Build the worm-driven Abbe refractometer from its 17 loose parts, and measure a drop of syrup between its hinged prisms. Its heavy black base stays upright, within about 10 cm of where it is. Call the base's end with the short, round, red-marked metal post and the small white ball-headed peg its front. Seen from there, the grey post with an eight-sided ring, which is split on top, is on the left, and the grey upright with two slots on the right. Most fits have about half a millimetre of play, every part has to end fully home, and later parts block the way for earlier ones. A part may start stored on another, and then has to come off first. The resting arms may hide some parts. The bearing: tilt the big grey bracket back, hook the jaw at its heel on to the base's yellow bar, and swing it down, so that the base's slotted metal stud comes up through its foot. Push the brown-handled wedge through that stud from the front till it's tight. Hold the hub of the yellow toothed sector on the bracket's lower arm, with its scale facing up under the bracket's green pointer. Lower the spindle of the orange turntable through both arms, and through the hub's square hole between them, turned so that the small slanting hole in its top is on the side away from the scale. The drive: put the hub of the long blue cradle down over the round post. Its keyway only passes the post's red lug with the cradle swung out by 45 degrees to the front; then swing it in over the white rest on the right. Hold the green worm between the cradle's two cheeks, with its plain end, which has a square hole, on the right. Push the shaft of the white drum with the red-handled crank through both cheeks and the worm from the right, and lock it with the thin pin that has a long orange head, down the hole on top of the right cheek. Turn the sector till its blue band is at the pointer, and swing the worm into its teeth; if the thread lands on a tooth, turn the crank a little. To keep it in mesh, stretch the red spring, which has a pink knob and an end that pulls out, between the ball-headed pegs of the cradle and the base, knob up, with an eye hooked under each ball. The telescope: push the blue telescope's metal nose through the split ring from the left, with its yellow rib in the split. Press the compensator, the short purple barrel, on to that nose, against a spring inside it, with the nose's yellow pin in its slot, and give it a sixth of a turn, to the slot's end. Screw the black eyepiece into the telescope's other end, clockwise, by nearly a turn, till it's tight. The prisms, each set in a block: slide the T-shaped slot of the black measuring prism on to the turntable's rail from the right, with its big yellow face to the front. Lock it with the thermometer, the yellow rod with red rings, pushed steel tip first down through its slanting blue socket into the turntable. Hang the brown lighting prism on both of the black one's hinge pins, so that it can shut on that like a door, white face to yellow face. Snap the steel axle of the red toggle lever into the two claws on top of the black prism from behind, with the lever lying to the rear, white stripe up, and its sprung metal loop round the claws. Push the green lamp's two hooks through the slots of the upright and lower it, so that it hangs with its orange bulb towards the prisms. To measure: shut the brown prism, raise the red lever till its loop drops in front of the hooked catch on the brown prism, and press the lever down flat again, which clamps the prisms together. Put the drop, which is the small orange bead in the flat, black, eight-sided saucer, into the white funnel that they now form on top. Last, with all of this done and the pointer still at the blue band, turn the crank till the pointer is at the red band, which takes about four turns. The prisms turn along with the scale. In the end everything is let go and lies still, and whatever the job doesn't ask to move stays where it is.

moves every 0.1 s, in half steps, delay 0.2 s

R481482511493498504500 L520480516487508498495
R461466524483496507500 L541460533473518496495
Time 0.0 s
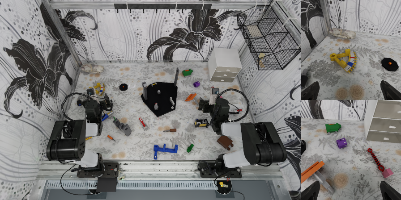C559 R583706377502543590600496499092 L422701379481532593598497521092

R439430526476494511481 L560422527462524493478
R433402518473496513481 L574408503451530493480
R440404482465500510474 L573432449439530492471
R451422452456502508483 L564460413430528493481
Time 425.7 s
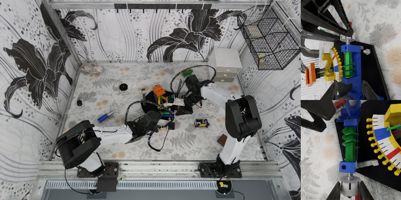C559 R535710355449585486500516599029 L513705348551559563498574433036

L496494500
L498496501
hold
hold
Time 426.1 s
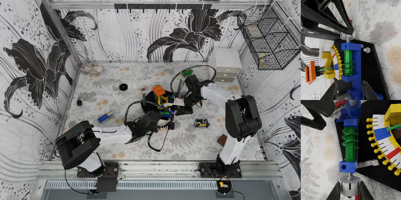C559 R535710355449585486500516599029 L513704348550559564498574433036

hold
R495500498500502500490
R490500499
R487500498
R487500500
R481500499500504500490
R478498501
R476498502
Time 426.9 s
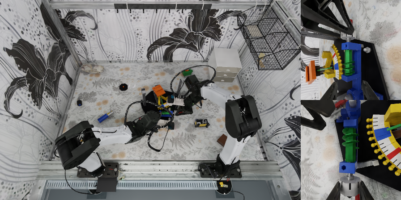C559 R534710355449585486502517598029 L513704348550559564498574433036

R473498501
R477498503
R481498503
R486498503
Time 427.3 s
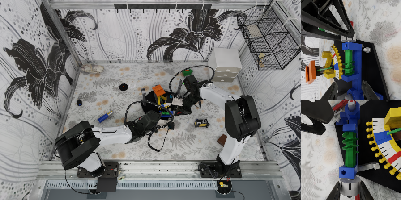C559 R533710354449585486503518598029 L513704348550559564498574433036

R486500503
R487498505
R487500505
R487500505
R486500503
R487498505
R487498505
R489498504
R489498504
R489500504
R489500504
R489498504
R489500506513494500490
R491500509524490498490
R492500511533488498490
R494500515538486498490
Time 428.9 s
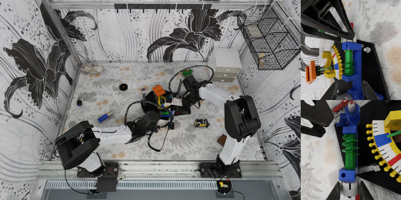C559 R532710355449585488503516599029 L513704348550559564499574433036

R495500516540486499490
R495502516540486499490
R493502517541486500490
R494500519541484500490
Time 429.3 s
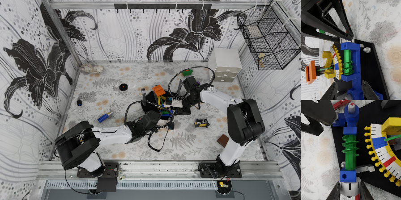C559 R532710356449586499499501600029 L513704348550559564499574433036

R493500520541484500490
R494500519541484500490
R493500517541484500490
R493500517541484500490
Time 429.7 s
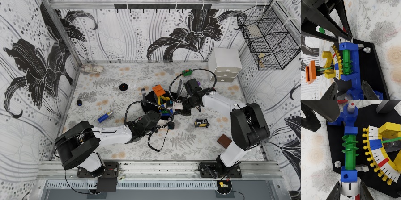C559 R532710358448585510494484599029 L513704348550559564499574433036

R493500517541484500490
R493500517539484501490
R493500520539484501490
R495500523538482502490
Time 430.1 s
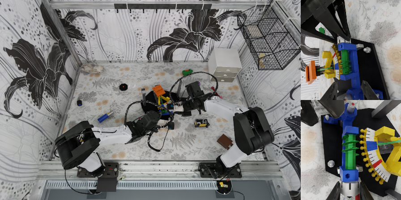C559 R532710359445581521488468594029 L513704348550559564499574433036

R495500523529480503490
R493500524521480500490
R492502518513484502490
R491504512508488502490
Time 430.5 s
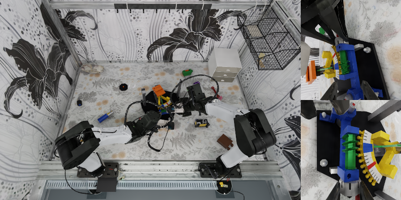C559 R532710362443578527481456588029 L513704348550559564499574433036

R491504509505492502490
R492504507504494503490
R492504507503494501490
R492504507
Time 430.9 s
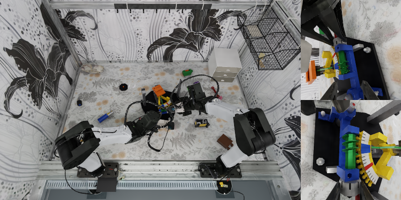C559 R532710362442577527479454586029 L513704348550559564499574433036

R492506507
R493506504
R493506504
R493506504
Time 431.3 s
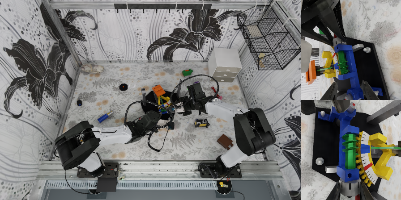C559 R532710363442577527478454586029 L513704348550559564499574433036

R493506504
R493506504
R493506504
R493506504
R496504505
R497502504
R497502504
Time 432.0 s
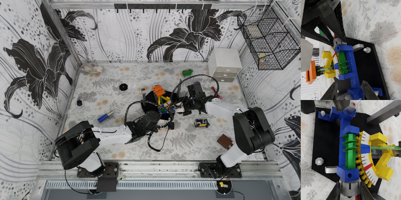C559 R531710363441577526478454586029 L513704348550558564499574433036

R497502504
R497502504
R497502504
R497502504
R497502504
R497502504
R497502504
R497502504
R496500500500502500490
R494500497
R494500497
R494500497
R496500497
R496500497
hold
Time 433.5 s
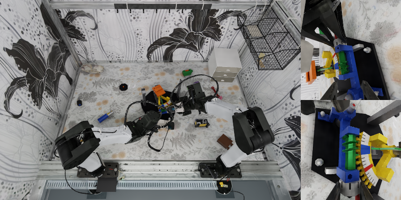C559 R531710363441577526478454586029 L513704348550558564499574433036

hold
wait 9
R500500500500502500514
R501500502500500500511
R501500502500500500510
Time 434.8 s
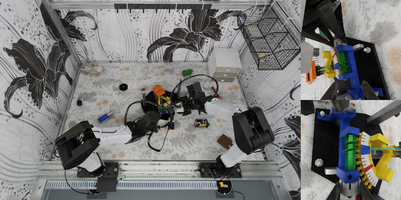C559 R531710363441577526478454586030 L513704348550558564499574433036

R511502503
R525490500
R537476496
R543462488
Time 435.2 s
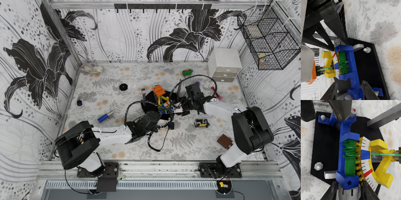C559 R529710363441576526477453585040 L513704348550558564499574433036

R548448483
R535454485
R523468488
R513482491
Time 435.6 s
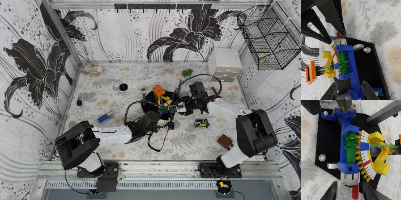C559 R534706362441576527477453585040 L513704348550558564499574433036

R511484494
R511482499
R511482499
R511482499
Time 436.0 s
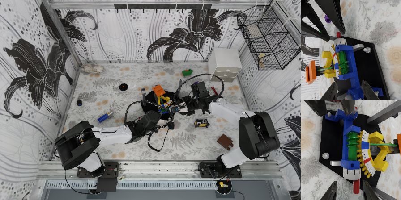C559 R535706361441577525476454586040 L513704348550558564499574433036

R509482500
R509482500
R510482501
R512482500
R512482500
R509482500
R509482500 L478486489495496498500
R511482499 L456474478489490497500
R512482500 L424486489472472495500
R512482500 L403512505455454493500
R511482499 L387548518443440495500
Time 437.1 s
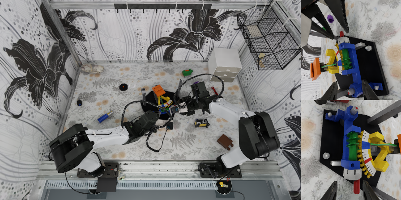C559 R535706360441577525476454586040 L509698347550557565504574433036

R509482500 L390560515437436493500
R509482500 L400548509440436487500
R512482500 L408534507442434481500
R512482500 L411528500446432480500
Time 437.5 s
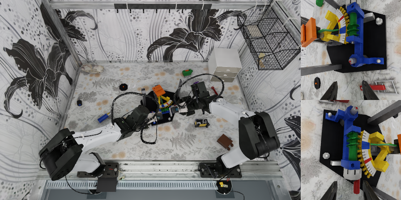C559 R535706360441577525476454586040 L491705351532572562529555421036

R511482499 L415526494447430479500
R512482500 L416526484447430479500
R512482500 L416524480447428479500
R511482499 L420522475450426479500
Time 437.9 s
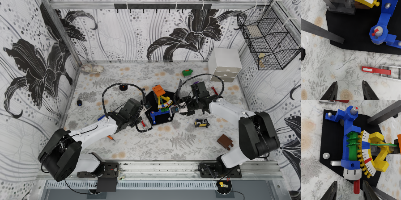C559 R535706360441577525476454586040 L476709353519583553561532427036

R509482500 L425520470450426479500
R510482501 L428520464451426481495
R512482500 L428518460451424481495
R512482500 L434518454451424481500
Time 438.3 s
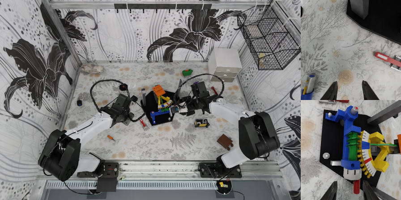C559 R535706360441577525476454586040 L463711352511591541586512451034

R510482501 L437516450451422481500
R509482500 L443514445451422481500
R510482501 L446510443452422483500
R512482500 L451508440452422483500
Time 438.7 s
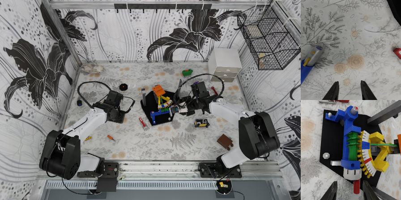C559 R535706360441577525476454586040 L452712348507596527599497486032

R512482500 L455504438450422484500
R510482501 L458502436450420484500
R510482501 L464500433450420484500
R512482500 L469498430450420484500
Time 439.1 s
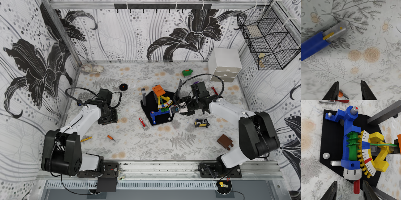C559 R535706360441577525476454586040 L443712342508599513596489526032

R512482500 L475498429450420484500
R510482501 L482502430450422484500
R510482501 L489508429450422484500
R510482501 L500520436458440486500
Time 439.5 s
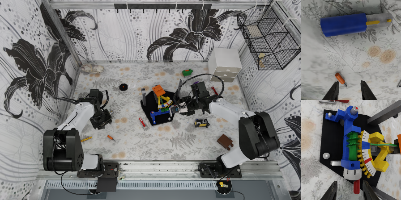C559 R535706360441577525476454586040 L438713336513599500577490562032

R511482499 L509530445465456490500
R512482500 L515534448471474493500
R509482500 L515532460477484495500
R507482501 L512520471482490496500
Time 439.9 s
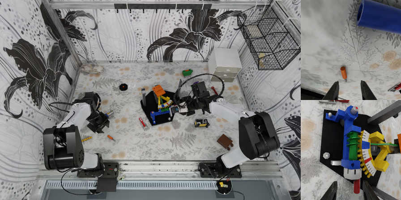C559 R535706360442577525476455586040 L437716330519598492560495580032

R505482502 L509512475485494497500
R505482502 L507508476485496497500
R505482502 L508506473485496497500
R507482501 L507506471485496497500
